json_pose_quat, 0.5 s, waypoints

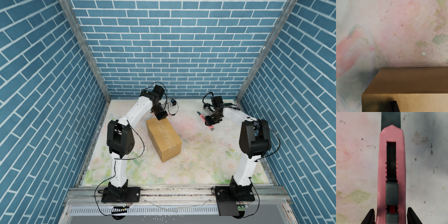R 425 -235 88, 27 13 -95, 39 -92 -2, 34. L 409 76 179, 18 -34 -92, -89 -45 -1, 0. Camera -131 62 880, 64 -1 -77, -1 -100 1
{"right": {"position": [0.425, -0.235, 0.088], "rotation": [0.039, -0.968, -0.198, -0.147], "gripper": 0.034}, "left": {"position": [0.409, 0.076, 0.179], "rotation": [0.101, 0.834, -0.515, 0.169], "gripper": 0.000}}

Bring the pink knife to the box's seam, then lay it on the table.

{"right": {"position": [0.481, -0.267, 0.074], "rotation": [0.034, -0.959, -0.224, -0.168], "gripper": 0.029}, "left": {"position": [0.402, 0.087, 0.160], "rotation": [0.088, 0.842, -0.514, 0.138]}}
